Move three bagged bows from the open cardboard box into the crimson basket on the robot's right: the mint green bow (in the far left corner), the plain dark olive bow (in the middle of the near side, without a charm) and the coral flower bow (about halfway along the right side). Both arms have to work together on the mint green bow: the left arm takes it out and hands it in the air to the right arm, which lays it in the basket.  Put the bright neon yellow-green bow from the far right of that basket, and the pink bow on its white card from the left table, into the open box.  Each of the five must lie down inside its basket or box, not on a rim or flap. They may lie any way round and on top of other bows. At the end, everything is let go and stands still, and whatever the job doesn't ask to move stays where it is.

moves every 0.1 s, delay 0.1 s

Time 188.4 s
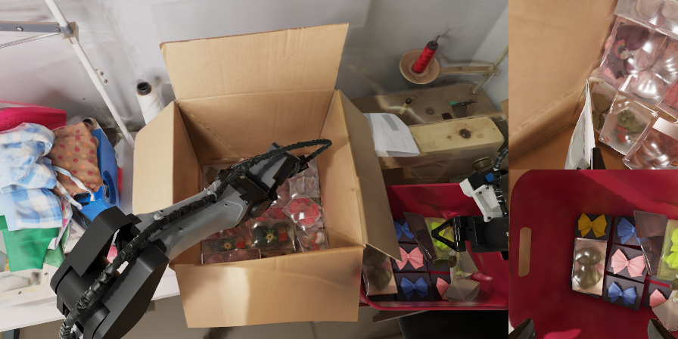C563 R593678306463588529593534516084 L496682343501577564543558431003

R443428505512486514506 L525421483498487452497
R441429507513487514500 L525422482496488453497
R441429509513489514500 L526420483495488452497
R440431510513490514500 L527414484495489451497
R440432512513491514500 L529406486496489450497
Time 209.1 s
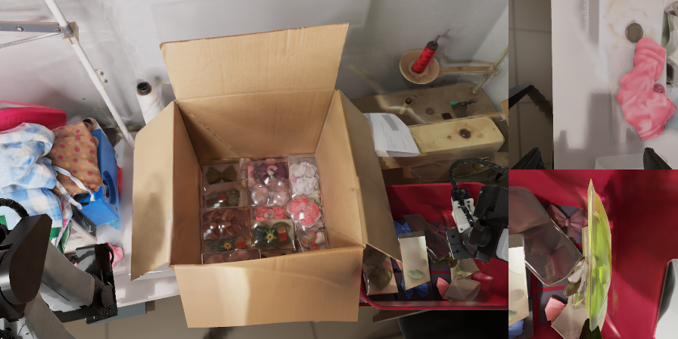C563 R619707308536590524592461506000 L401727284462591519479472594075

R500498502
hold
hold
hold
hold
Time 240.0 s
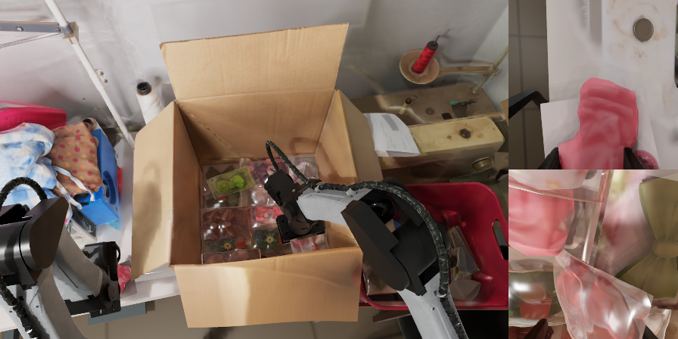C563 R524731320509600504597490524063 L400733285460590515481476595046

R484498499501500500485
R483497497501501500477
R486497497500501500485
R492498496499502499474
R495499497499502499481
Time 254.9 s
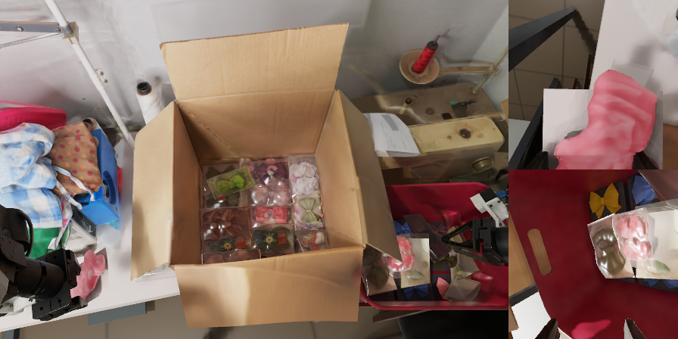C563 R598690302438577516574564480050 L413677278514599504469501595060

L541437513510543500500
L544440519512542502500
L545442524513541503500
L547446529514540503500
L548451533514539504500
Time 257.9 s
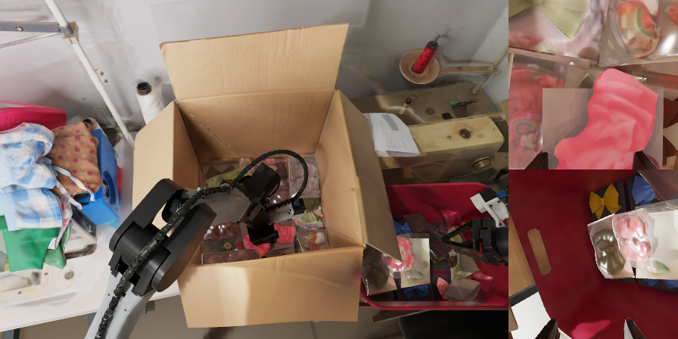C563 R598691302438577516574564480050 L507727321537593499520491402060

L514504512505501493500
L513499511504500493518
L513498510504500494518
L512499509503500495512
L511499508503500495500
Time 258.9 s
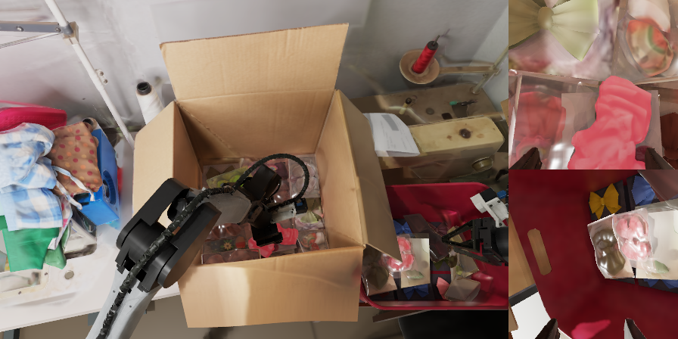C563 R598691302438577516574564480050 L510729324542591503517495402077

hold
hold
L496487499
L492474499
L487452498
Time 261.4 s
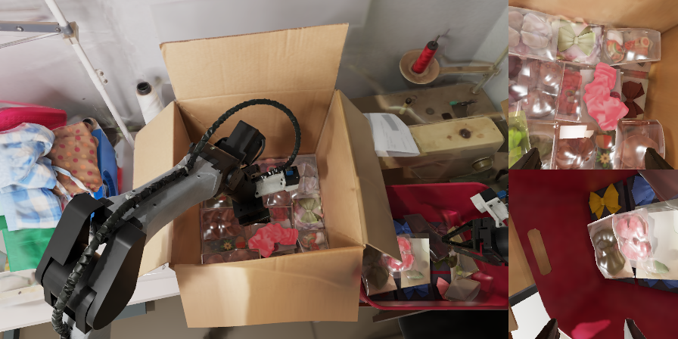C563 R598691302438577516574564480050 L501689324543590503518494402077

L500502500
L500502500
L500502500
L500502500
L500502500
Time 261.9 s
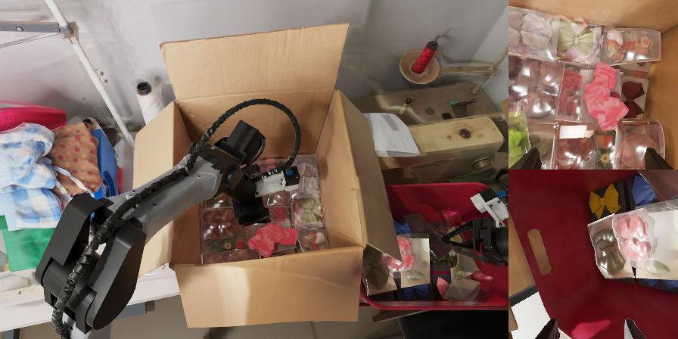C563 R598691302438577516574564480050 L501689324543590503518494402077

L500502500
L500502500
L500502500
L500502500
L500502500
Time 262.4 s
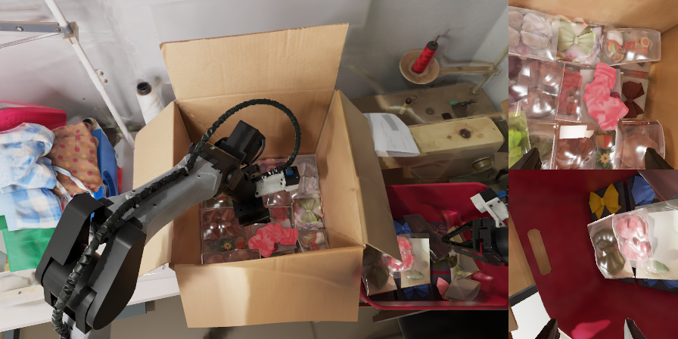C563 R598691302438577516574564480050 L501689324543590503518494402077

L500502500
L500502500
L500502500
L500502500
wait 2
L500502500
L500502500
L500502500
L500502500
L500502500
done
